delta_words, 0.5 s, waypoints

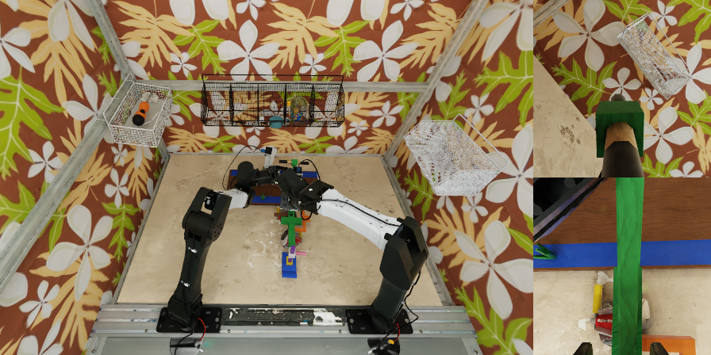R 100 716 476, -4 82 57, 100 7 -3, 35. L 106 671 574, 98 -12 16, -1 -82 -57, 11. Camera 874, 1 78 63, 100 -1 0

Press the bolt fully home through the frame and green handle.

R down 10 away 9 tipaway 0 close 1 L up 1 tipaway 0 close 11
